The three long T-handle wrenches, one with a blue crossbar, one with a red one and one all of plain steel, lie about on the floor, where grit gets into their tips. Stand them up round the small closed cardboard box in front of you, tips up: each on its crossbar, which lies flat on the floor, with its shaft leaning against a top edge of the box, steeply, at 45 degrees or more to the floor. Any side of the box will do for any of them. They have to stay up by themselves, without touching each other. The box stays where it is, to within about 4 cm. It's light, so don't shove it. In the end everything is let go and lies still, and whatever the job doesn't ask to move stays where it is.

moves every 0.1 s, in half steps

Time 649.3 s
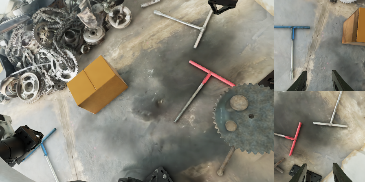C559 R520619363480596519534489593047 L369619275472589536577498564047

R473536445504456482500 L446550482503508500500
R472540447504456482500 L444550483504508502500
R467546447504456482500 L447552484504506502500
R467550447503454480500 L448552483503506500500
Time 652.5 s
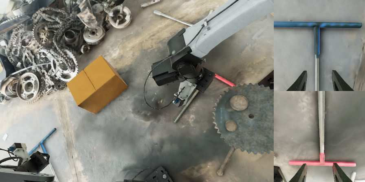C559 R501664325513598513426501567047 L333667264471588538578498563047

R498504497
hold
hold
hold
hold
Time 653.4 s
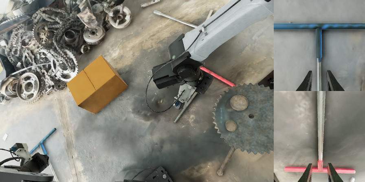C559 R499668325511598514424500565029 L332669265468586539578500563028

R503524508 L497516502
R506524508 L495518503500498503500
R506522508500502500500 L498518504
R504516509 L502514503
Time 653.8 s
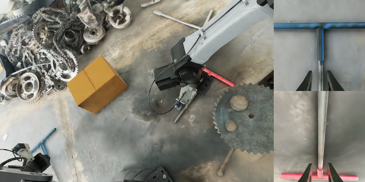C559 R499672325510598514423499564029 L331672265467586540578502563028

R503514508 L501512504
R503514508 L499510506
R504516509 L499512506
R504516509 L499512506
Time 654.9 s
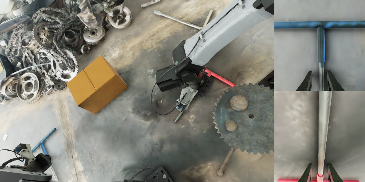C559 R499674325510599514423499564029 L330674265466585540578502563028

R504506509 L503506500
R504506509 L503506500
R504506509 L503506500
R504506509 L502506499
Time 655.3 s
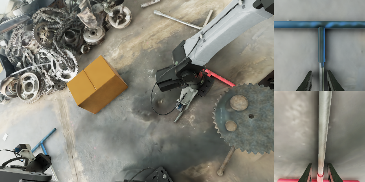C559 R499674325510599514423499564029 L330674265466585540577501564028

R504506509 L503506500
R504506509 L503506500
R504506509 L503504500
R504506509 L503504500
R504506509 L503504500
R504506509 L503504500
R504506509500504497472 L503504500499500498472
R504506509500504497472 L503504500499500498472
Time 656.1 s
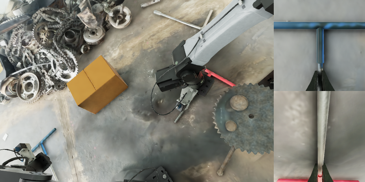C559 R499674325510599514423499563008 L330674265466585540577501563008

R504506509499504498492 L502504499499500498492
R504506509499504498493 L502504496499500498493
R506506508499504498493 L502504496499500498493
R506506508 L502504496499500498493
R506482508 L502478496
R506460508 L502452496
R495436511 L507420500
R478412511 L512394503
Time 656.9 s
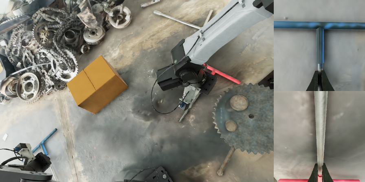C559 R503672326518597514423505564008 L333673265471588538577498564008

R451406510499502516493 L516380508501500509493
R441406510500502520493 L507366517504500517493
R455428510500502517493 L490374520507500524493
R469448508500502517493 L474380519511500529493
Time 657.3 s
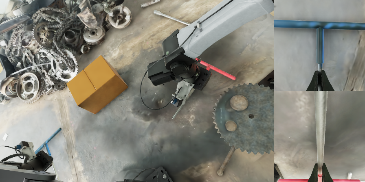C559 R499664327516598514423504564008 L339669265477591534577496564008

R477462509500502514493 L469392515513502528493
R481464508499502513493 L470400514513502525493
R480464507500502514493 L470402514513502525493
R480464507500502514493 L470402514513502525493
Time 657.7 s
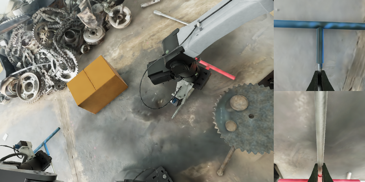C559 R498663327515598513424503564008 L339667265476591534577497564008

R482466506501502512493 L472406513513502525493
R485474506501502509493 L474418511511502522493
R492488503 L483442510509502516493
L492474506505502507493
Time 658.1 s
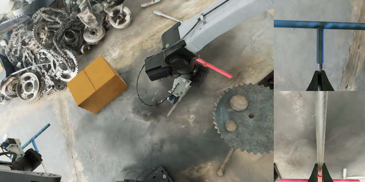C559 R496659328511599514424499565008 L336656267467586538577501563008

hold
L499506498
L499506498
L499506498
L499506498
L500506500
L500508500
L500508500
L502508499
L502508499
L502508499
L502508499
L502508499
L502508499
L502508499
R491492504 L516498501499492498493
R483484510498500501493 L531486505499484498493
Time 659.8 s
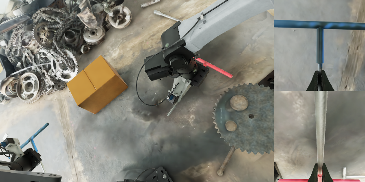C559 R496658328510599514424499565008 L336656267467586539577501564008

R470478517496500505493 L540480504499468498493
R465480523495500503493 L545470507500458500493
R459482525491498504493 L539460509501450504493
R453486524485496506493 L534460503501444504493
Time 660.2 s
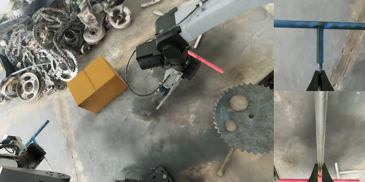C559 R489651332503599513426494567008 L342653270463587532565500576008

R454494521479494508493 L535468497498440501493
R457498519476492507493 L535476494498438501493
R454500515473492510493 L535478494497436502493
R452502512474492511493 L534478493497434502493
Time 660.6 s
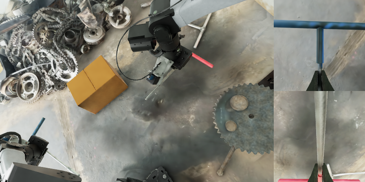C559 R482647337496600504427494568008 L346650273457588522544499590008

R447504511472492513493 L531478492496434501493
R444504511472492515493 L532478490493434497493
R439506511470492517493 L526476491494434495493
R441506510470490517493 L512462496493436497493
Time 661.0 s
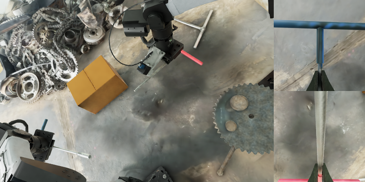C559 R474644342487599494428494569008 L355650275463592507519500598008

R438506510470490517493 L498460504496438498493
R437508511470490519493 L498474504494440492493
R435508512470492519493 L505488504494442485493
R434510510468492520493 L506492508496444483493
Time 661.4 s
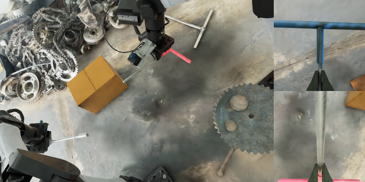C559 R466643347477596484428494569008 L357646278474596497493501600008

R433510509468490520493 L504490512500446486493
R433510509469490522493 L504488517501448487493
R433510509467490523493 L510492520504448485493
R433510509467492523493 L512496523504450482493
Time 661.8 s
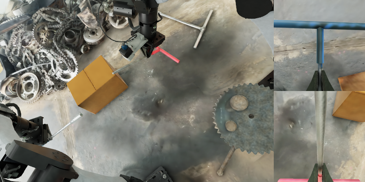C559 R457643351467591474429494570008 L359644282487599494469501595008

R433512509467492523493 L514498527506450481493
R431512507467492523493 L515500528509450481493
R431514507467490526493 L517500530509450481493
R433514506467490526493 L519500530510450480493
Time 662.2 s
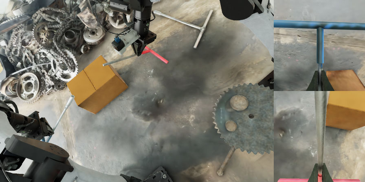C559 R447644355458584466429494571008 L361644287499600499448500585008

R435514505467490526493 L520504535512452479493
R436512504465490527493 L523504535514454478493
R438512503465492527493 L527506542517458473493
R440512501464492526493 L529506548521462470493
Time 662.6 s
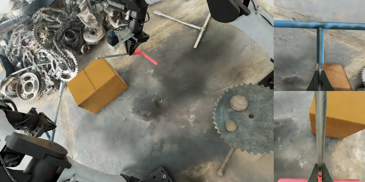C559 R437646359449575458430492571008 L363643293509599510431499572008

R443514499464492526493 L532506558526472467493
R444516498464492526493 L535508563530482463493
R450516496463492524493 L538508566535490463493
R452516495462494522493 L540508567537496462493
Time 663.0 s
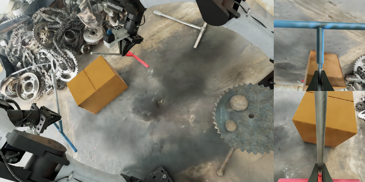C559 R429648361440564451430489571008 L367644303523594527424499565008

R469512490467494516493 L532504548526498471493
R472514488468492513493 L528506546527498473493
R469514488470492514493 L526504543527498476493
R469516490473492517493 L526508540526500474493
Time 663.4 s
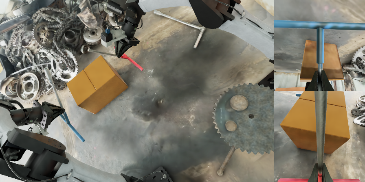C559 R423650362436556447431489572008 L369644310532586540424498564008

R479520488475492510493 L530514532520500476493
R487518485477492506493 L531520527512500479493
R490518485481492504493 L531520520509500481493
R488514484482492506493 L536522516506502481493
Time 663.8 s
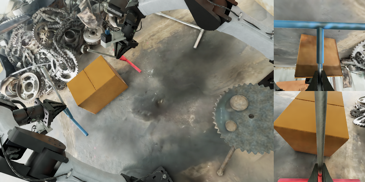C559 R421652362435553446432492573008 L370645313535581547423496564008

R488512484483492507493 L536524516504502482493
R487514482485492506493 L534524517504500482493
R490516480483490504493 L533524516504500482493
R492516481483490504493 L531520510503500483493
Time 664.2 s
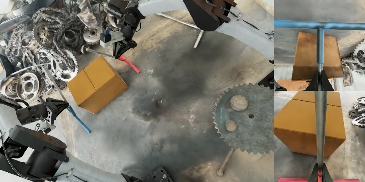C559 R420652363434552446433491573008 L372646316537579549424496565008

R496514483486490505493 L528516505498500484493
R497510482486490505493 L526516501500498486493
R497508482486490505493 L523516501498498487493
R497508482486490505493 L524514500498498487493
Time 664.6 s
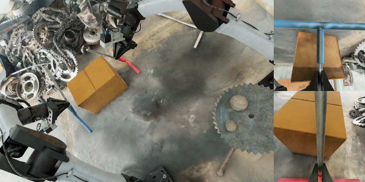C559 R419653362434551444432492573008 L373647316538578550424496565008

R498506484486492505493 L524512500498500487493
R501502487491494504493 L520510500499500488493
R502498489492496503493 L511504502500500493493
R504500492494496499493 L507504500
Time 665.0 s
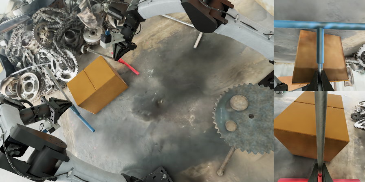C559 R419653361435547441430493571008 L374648317541577550424499565008

R504504495 L504504499
R503506498 L503504498
L503504498
L502504499
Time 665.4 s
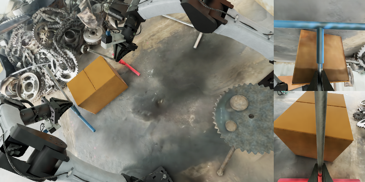C559 R419654360436547439430496571008 L375648317542576550423500564008

hold
hold
hold
hold
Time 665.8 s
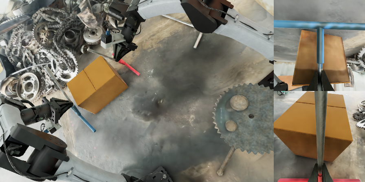C559 R419654360436547439430495571008 L375648316542576549424500564008

hold
hold
hold
R495508496 L505508504
R491512494502500503493 L507514507
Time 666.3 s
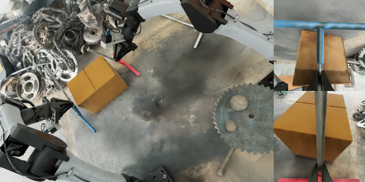C559 R419654360435546439430495571008 L376649316543576549424502565008

R488516494 L510518507
R490518490 L506514508
R495522486 L503508505504498502493
R495524486 L501504504
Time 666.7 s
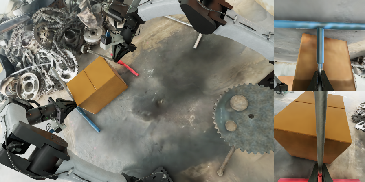C559 R417655360434546440430492571008 L378653317544576548424503565008

R496522488 L501502504
R496522491 L500508503
R499522491 L500508503
R501524492 L498506501
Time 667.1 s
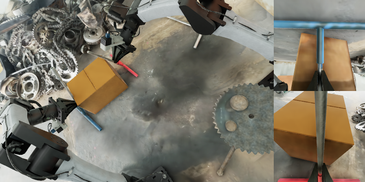C559 R417656360434545440429491570008 L378654318544575550424502564008

R501520492 L497506500
R501518492 L497506500
R503518490 L497506500
R503518490 L497506500
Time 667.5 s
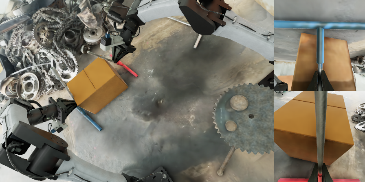C559 R416656360434545440430491570008 L378654318544575550423502564008

R504520492498500494493 L499506498
R505516494 L497506500
R503510498 L497506500
R503510498 L497506500
R503510498 L497506500
R503508498 L499506498
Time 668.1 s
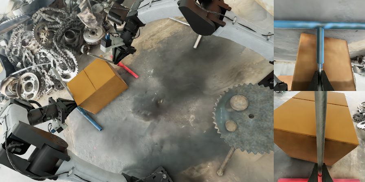C559 R416657359434546440430492571008 L378654318544575550423502564008

R503508498 L499506498
R503508498 L499506498
R503508498 L499506498
R503508498 L499504498
R503508498500500497521 L499506498498500504521
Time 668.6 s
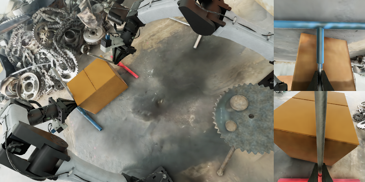C559 R417657359435546440430493571011 L378654318544575550423502564010

R502508499500500497521 L499506498498500504521
R502504499500500500514 L498504497498500504515
R498496504 L497500495
R497496507 L497500495
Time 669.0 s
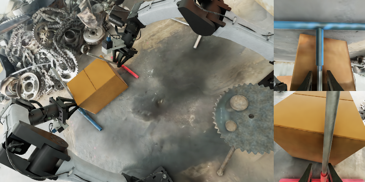C559 R417659358436547439429495570027 L378654318544574551423501564027

R497490507 L497500495
R496490508 L497500495
R497490507 L498498497
R497492507 L496496498
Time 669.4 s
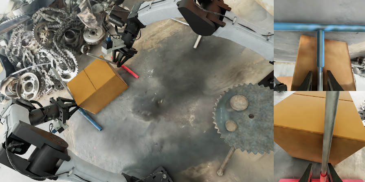C559 R417659358436546439429494570027 L378655318543575550423502564027

R497492507 L497496500
R498492504 L497494500
R498492504 L498494501
R497492502 L498494501
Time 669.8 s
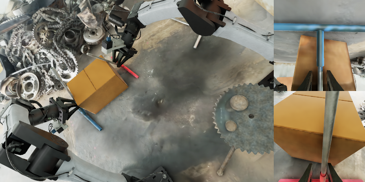C559 R417659358436546439429494570027 L378655318543576550423501564028

R498492501
R498492501
R498494501
R498494501
R498494501
R498494501
R498494501
R498494501
R498496501
R500496500
